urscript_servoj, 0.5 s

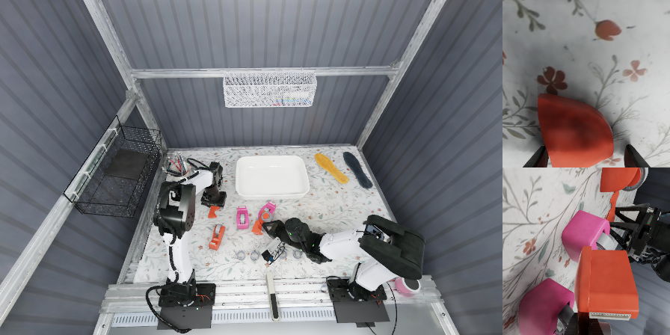R joints 56 91 24 41 6 -103, 228 10 78, 57 69 -46, 9 50 86, 9. L joints -11 116 79 -52 0 -1, 361 234 14, -1 0 -100, -19 -98 0, 58. Camera -121 66 886, 63 0 -77, -2 -100 -1
servoj([0.9802, 1.5948, 0.4103, 0.7162, 0.0969, -1.7913]) # right
rq_move(231) # right
servoj([-0.1943, 2.0170, 1.3865, -0.9103, -0.0019, -0.0105]) # left
rq_move(99) # left

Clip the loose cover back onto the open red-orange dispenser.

rq_move(255) # right
servoj([-0.1879, 2.0128, 1.3757, -0.8946, -0.0047, -0.0157]) # left
rq_move(96) # left
